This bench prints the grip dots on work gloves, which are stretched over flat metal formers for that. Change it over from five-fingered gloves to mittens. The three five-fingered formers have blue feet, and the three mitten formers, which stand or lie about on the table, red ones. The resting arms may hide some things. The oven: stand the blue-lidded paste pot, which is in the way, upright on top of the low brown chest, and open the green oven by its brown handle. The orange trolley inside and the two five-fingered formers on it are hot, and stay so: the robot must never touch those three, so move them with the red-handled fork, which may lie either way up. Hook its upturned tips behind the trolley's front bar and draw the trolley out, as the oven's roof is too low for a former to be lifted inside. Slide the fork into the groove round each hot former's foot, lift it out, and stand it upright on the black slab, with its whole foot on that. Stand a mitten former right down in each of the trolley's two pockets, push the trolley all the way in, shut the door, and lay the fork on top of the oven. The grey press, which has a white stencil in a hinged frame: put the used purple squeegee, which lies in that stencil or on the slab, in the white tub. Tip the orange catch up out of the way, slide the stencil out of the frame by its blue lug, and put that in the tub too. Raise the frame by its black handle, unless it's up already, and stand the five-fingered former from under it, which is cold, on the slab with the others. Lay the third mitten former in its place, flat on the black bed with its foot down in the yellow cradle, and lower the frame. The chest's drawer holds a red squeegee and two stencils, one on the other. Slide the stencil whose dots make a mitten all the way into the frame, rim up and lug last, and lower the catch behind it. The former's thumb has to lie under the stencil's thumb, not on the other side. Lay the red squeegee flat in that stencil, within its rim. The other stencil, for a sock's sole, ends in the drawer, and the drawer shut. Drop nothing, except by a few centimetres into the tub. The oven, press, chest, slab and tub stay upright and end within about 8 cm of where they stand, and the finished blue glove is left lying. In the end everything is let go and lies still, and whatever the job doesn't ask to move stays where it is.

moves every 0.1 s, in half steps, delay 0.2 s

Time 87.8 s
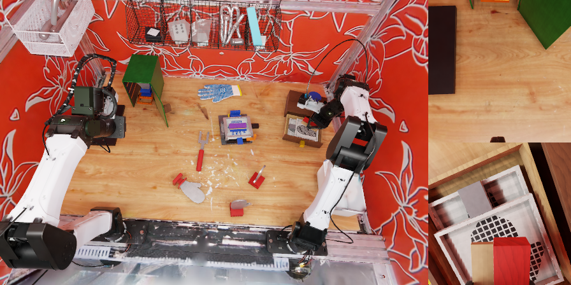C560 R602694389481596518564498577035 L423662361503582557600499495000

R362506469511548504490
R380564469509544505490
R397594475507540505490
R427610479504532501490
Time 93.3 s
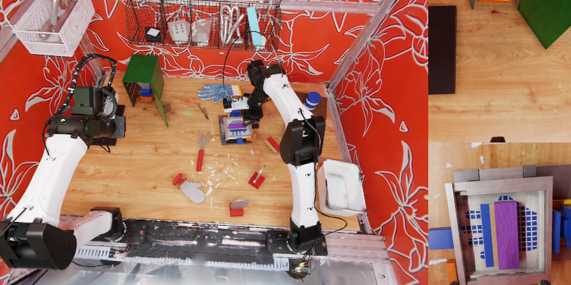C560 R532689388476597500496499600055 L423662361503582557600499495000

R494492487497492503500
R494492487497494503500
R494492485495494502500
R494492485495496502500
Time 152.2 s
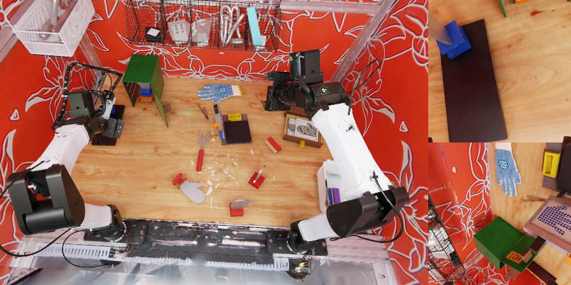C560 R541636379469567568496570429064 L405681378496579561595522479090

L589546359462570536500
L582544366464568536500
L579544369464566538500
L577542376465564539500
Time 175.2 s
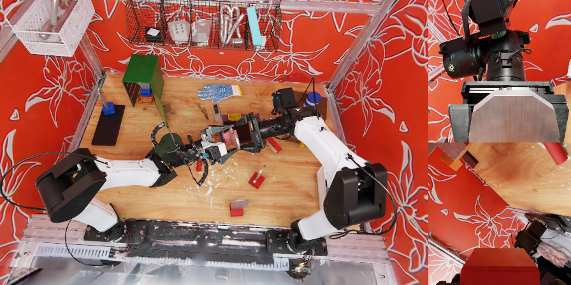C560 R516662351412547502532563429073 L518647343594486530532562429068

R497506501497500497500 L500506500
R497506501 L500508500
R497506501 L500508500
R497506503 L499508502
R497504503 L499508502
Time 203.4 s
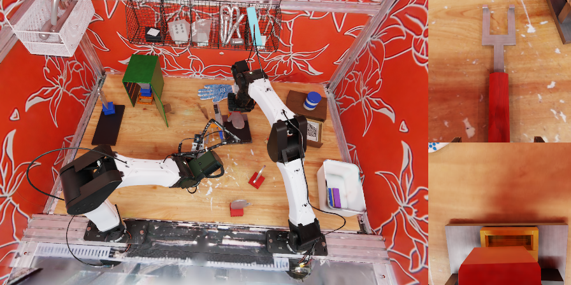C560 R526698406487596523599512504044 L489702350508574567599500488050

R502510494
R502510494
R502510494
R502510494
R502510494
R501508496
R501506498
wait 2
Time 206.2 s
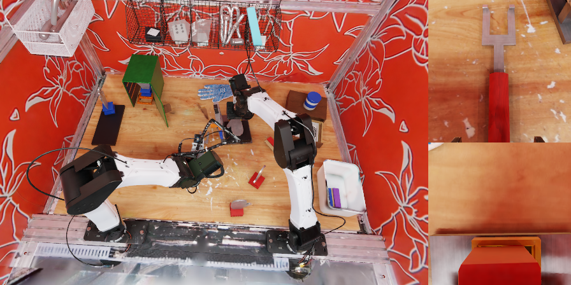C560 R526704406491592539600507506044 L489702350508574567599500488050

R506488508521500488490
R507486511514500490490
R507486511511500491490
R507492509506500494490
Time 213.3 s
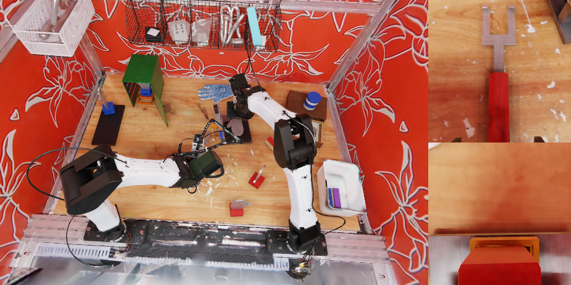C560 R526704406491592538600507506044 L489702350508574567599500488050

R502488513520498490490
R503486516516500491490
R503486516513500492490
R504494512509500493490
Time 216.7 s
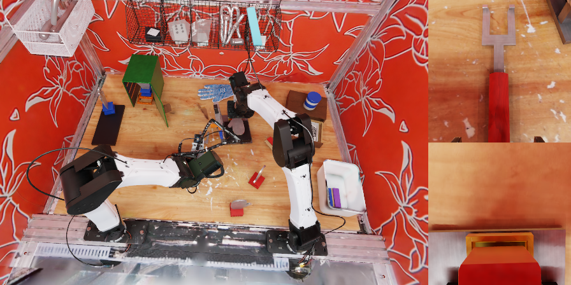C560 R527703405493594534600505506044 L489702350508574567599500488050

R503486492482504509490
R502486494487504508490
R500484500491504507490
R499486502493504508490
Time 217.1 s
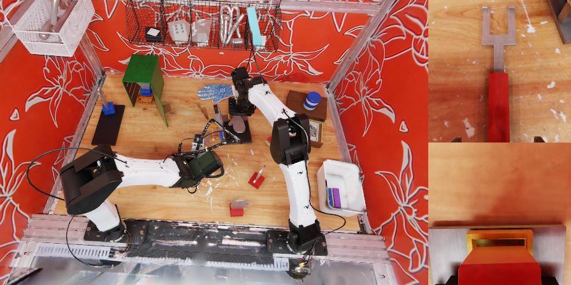C560 R528702405491596526600508505044 L489702350508574567599500488050

R501488498494504506490
R501488496494504504490
R498486495496502505490
R493480495
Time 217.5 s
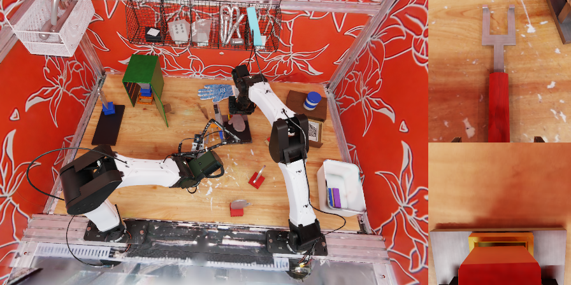C560 R528702406489596525599510504044 L489702350508574567599500488050

R493480495
R493480495
R493482495
R493484495
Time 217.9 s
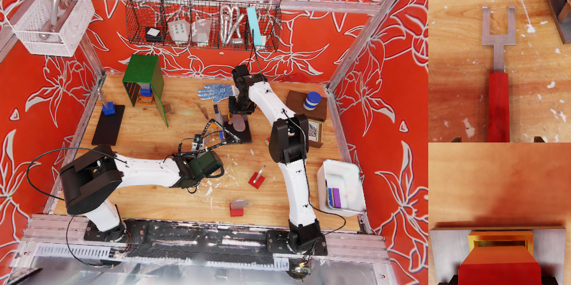C560 R528702406489596524599510504044 L489702350508574567599500488050

R493484495
R494486498
R497490497
R497490497
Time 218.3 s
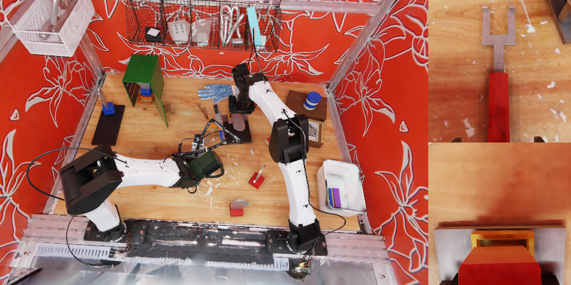C560 R527701406489596524599511504044 L489702350508574567599500488050

R497494497
R497494497
R497494497
R497494497
R497494497
R497494497
R497494497
R497494497
R497494497
R497494497
R491492497502502505490
R484488497504502508490
R486494497504502506490
R491488501506502506490
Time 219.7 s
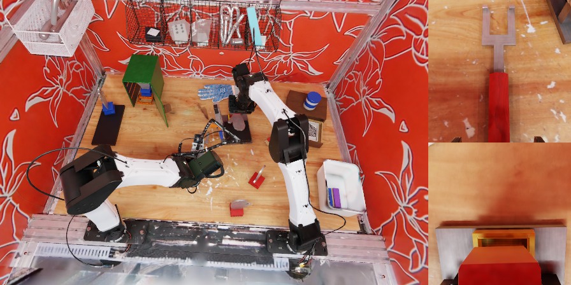C560 R527700406488596524599511504044 L489702350508574567599500488050

R501482511509500503490
R513484511509500499490
R516476516513500498490
R516476520516500497490
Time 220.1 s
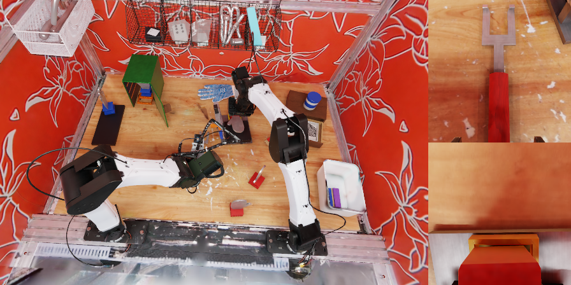C560 R527704406488596524599512503044 L489702350508574567599500488050

R509474522523500495490
R504474527530498493490
R501474528537498490490
R505474529541500485490
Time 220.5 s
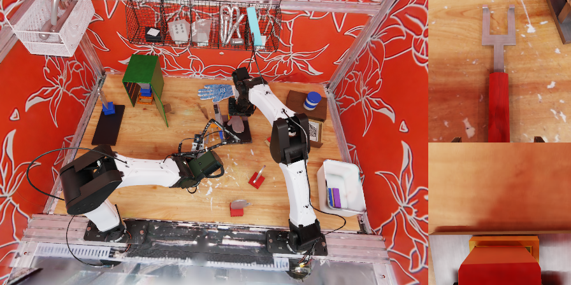C560 R527704406487596527599513503044 L489702350508574567599500488050

R505474529544502483490
R505476529544502483490
R505482521537502485490
R506488513528500486490
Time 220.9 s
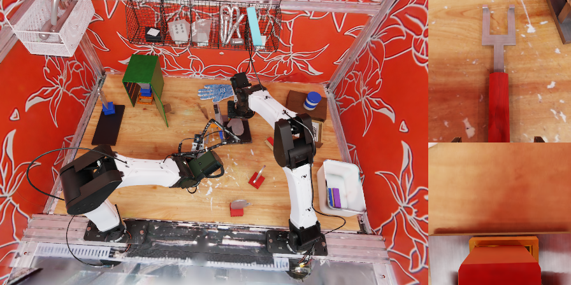C560 R527704406491592537600508505044 L489702350508574567599500488050

R506492508523500489490
R505494504517500489490
R506494506513500492490
R506494506509500493490
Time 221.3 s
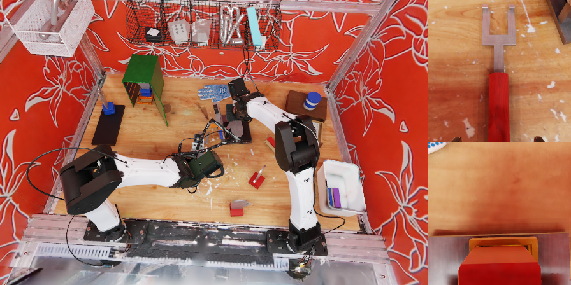C560 R526704405495589546600503506044 L489702350508574567599500488050

R507500505506500494490
R508506501504498495490
R509510499502498494490
R510516497498498495490
R508518496498498495490
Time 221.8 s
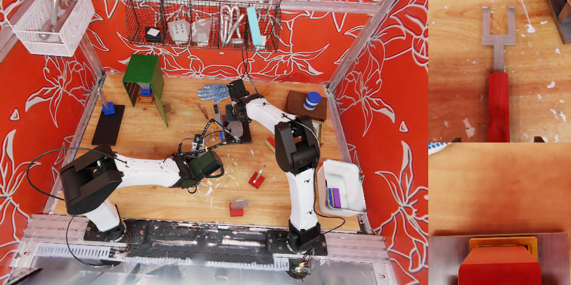C560 R526704405496588548600502506044 L489702350508574567599500488050

R508516496498498495490
R506516496498498495490
R506516496498498495490
R506516496498498495490
R506516496498498495490
R506516496498498495490
R506516496
R506516496
R506516496
R506516496
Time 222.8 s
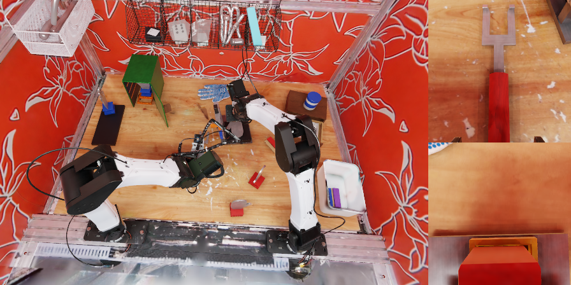C560 R526704405496588548600502506044 L489702350508574567599500488050

R504516495
R506516496
R506516496
R504492495499500497490
R502468494
R506484489487502502490
R510500482475504504490
R506502487479502505490
R508498490478504507490
R506496487476504509490
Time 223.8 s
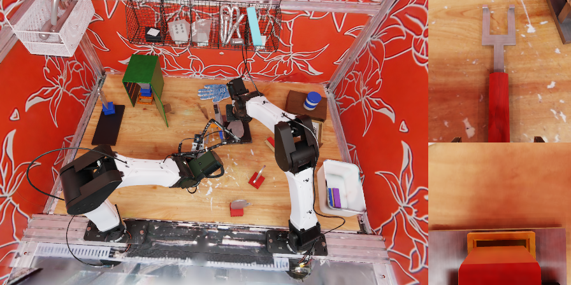C560 R527704404497590543600501506044 L489702350508574567599500488050

R507496486473504510490
R507494481471504509490
R507494479471506511490
R507492475469506510490
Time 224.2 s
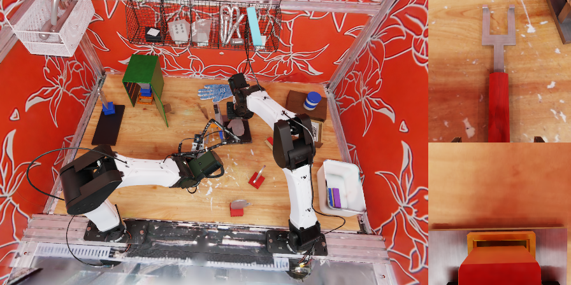C560 R527704405494593536600504506044 L489702350508574567599500488050

R506490483473506510490
R504488489480506508490
R502486494487506508490
R501484498491506507490
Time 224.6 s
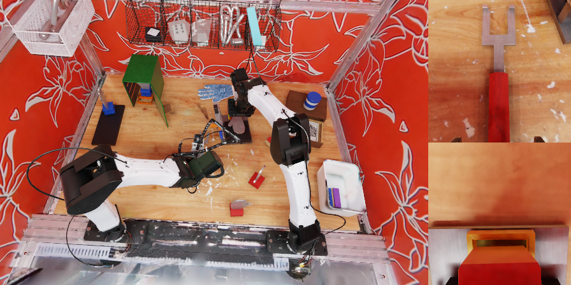C560 R527703405491596526600508505044 L489702350508574567599500488050

R501484498491506507490
R501484496494506506490
R501484496495506507490
R497476497500504506490
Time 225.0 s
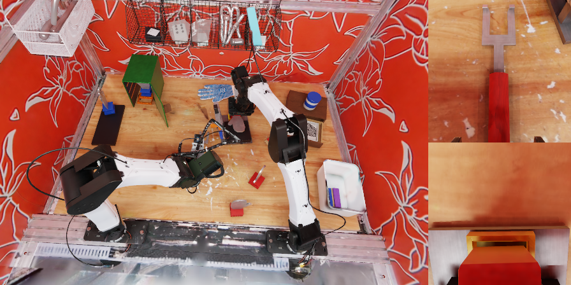C560 R527703406490597523599509504044 L489702350508574567599500488050

R492470497502502505490
R492470497502502505490
R492470497502502505490
R494470498502502505490
R496470499502502505490
R496470499502502505490
R496472499502502505490
R494470498502502505490
R494470498502502505490
R494470498502502505490
R496470499502502505490
R496470499502502505490
R496472499502502505490
R494472498502502505490
R490466499504504508490
R486460497506504513490
R487460500506504513490
R489464501507504511490
R490468503507502509490
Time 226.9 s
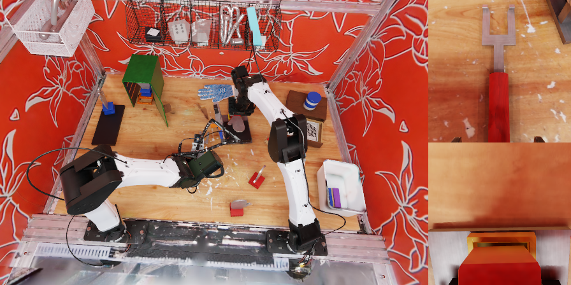C560 R527703406489597523599510503044 L489702350508574567599500488050

R494472506508502507490
R506474515511502504490
R514474522517500500490
R508470526524500498490
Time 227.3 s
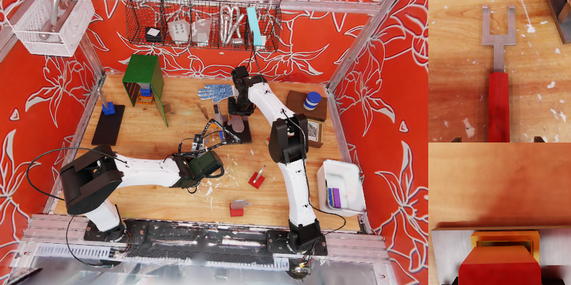C560 R527703406488596523599512503044 L489702350508574567599500488050

R502464530529500495490
R500464532536500493490
R498464531544500490490
R500466532547502487490
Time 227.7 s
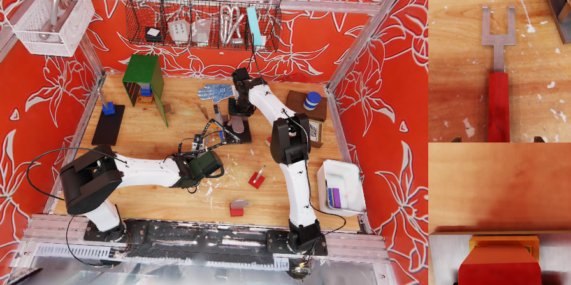C560 R527704406487595527599512504044 L489702350508574567599500488050

R500466532548502485490
R499474521538502488490
R500480513531500490490
R500486506524500491490
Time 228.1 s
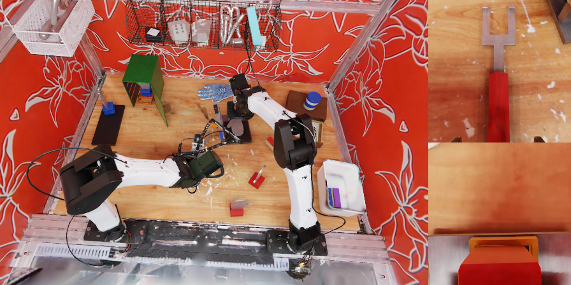C560 R527704405492591540600506505044 L489702350508574567599500488050

R501486504518500491490
R502486507513500494490
R502486507510500495490
R504492506508498496490
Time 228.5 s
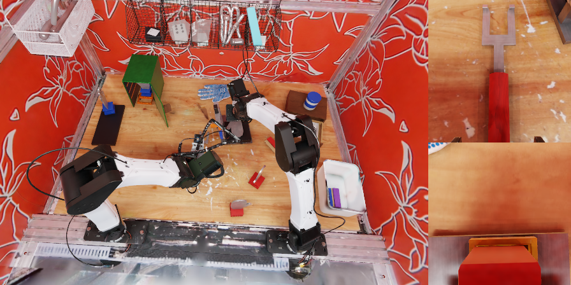C560 R526704405496588547600502506044 L489702350508574567599500488050

R505498504506498496490
R506504502504500495490
R506510500501500496490
R508514501499500496490
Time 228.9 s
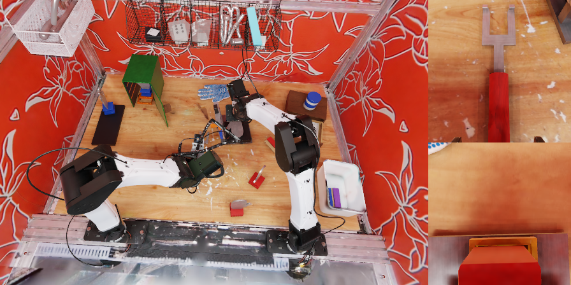C560 R526704405496588547600502506044 L489702350508574567599500488050

R509518499
R507516498
R507516498
R507516498
R507516498
R505516498
R505516498
R507516498
R507516498
R507516498
R505516498
R505516498
R507516498
R507516498
R506488496
R505458493500500500490
R506474487489502502490
R508490482477502505490
R503492486478502507490
R503498491478504507490
R505502491478504509490
R503498491476504509490
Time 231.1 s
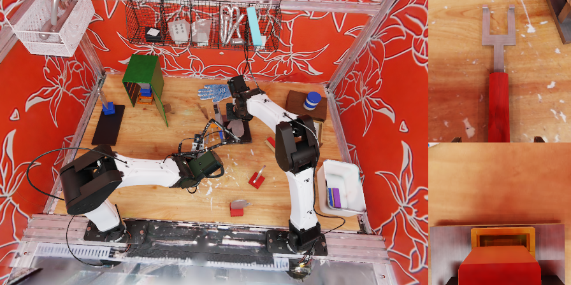C560 R527702403495591541600502506044 L489702350508574567599500488050

R503492491475504510490
R503492486473504510490
R503494484471504511490
R503494491478504509490
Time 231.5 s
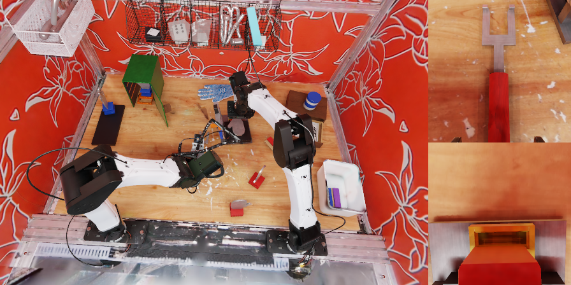C560 R527702403493594532600506505044 L489702350508574567599500488050

R503494497482504509490
R502494501489504507490
R498492506494504506490
R498492506494504506490
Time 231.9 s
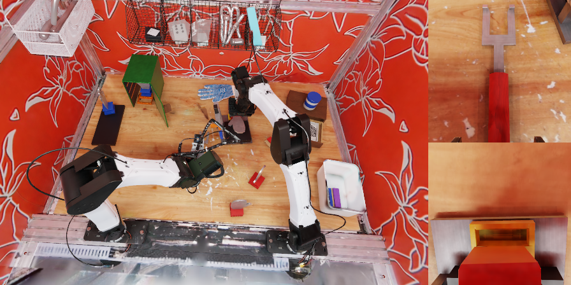C560 R527701404490597524599510504044 L489702350508574567599500488050

R499492504496504505490
R501494503496504505490
R501494503499502504490
R498492506503502503490
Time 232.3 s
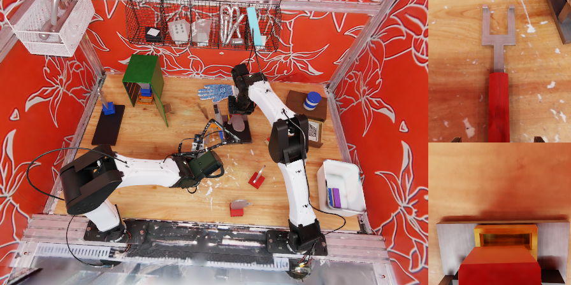C560 R527700405488597523599511504044 L489702350508574567599500488050

R497492509
R497492508
R498492506
R498492506
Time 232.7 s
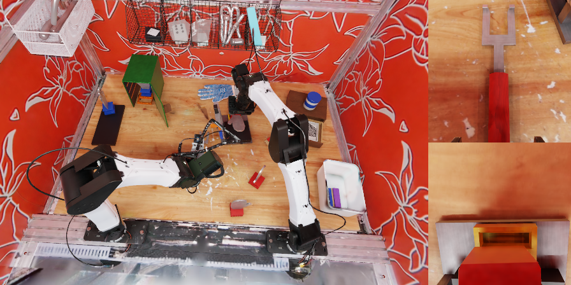C560 R527700405488597522599511504044 L489702350508574567599500488050

R498492506
R499494504
R499492504
R499492504
R499492504
R499492504
R499492504
R499492504
R499492504
R499494504
R499494502
R496476518519502500490
R493458533537502498490
R494454530542500495490
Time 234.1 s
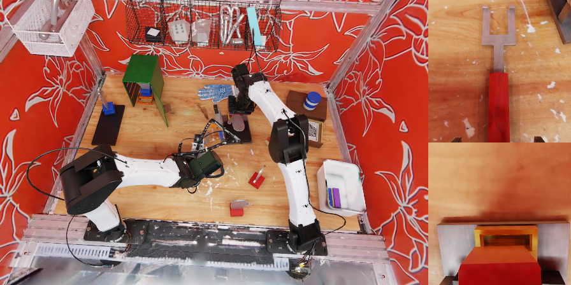C560 R527701405488597523599511504044 L489702350508574567599500488050

R495442534546500495490
R493446533544500496490
R491452531542500495490
R496462518535500495490
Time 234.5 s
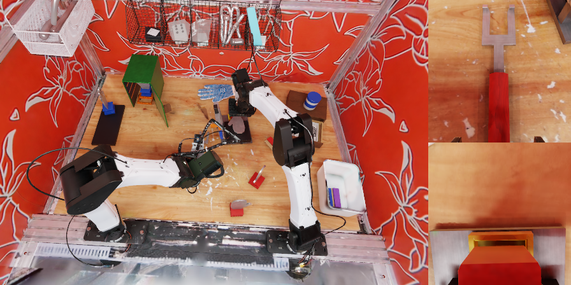C560 R527702406490594533600509504044 L489702350508574567599500488050

R498470506528498493490
R495464507523498495490
R495456515522498497490
R497474514513498498490
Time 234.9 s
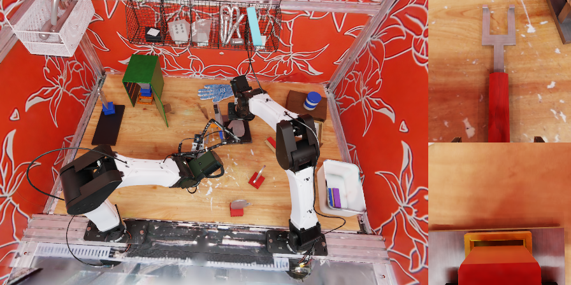C560 R528704404493591541600505505044 L489702350508574567599500488050

R502494507505498498490
R502492505
R502490505
R501490504
